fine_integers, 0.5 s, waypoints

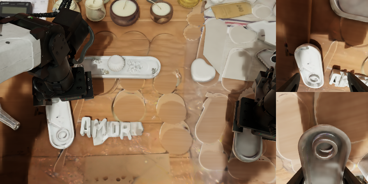R 238 -317 59, 0 1 -100, -25 -97 0, 61. L 314 109 66, 5 7 -100, 19 -98 -6, 82. Camera 43 -66 625, 46 1 -89, 1 -100 0
23804,-31738,5909,-31123,3925,70,6078,31360,10945,6554,-30613,-2856,-791,8175

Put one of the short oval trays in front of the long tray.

23804,-31739,5909,-31109,3923,75,4446,28458,12874,7729,-31040,-3859,-173,8236
